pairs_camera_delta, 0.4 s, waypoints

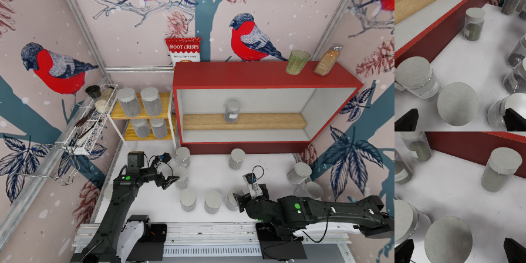R 202 257 698, -33 -14 93, 91 -32 27, 91. L -115 179 752, 74 0 67, 51 65 -56, 92. Camera 883, 0 -65 -76

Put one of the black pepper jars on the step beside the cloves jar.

R: position x=+3 y=+52 z=+3 rotation rx=+1.2 ry=-4.2 rz=-4.7 grip=+1 | L: position x=+0 y=+0 z=+0
